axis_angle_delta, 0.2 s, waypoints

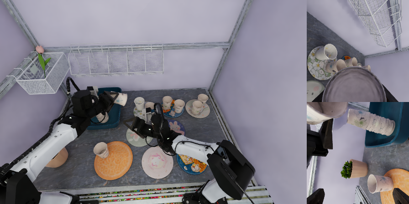R 316 46 206, 43 88 -22, 15 -31 -94, 92. L 438 119 287, 78 -54 -31, 1 -48 88, 59. Camera -63 -49 818, 65 -4 -76, -6 -100 0

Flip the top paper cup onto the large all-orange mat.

right position: 0.6 -3.7 4.0; rotation: 0.87 0.36 -0.35 17.9; gripper: 9.3
left position: -2.9 -4.4 1.2; rotation: -0.99 -0.14 0.00 23.6; gripper: 4.8
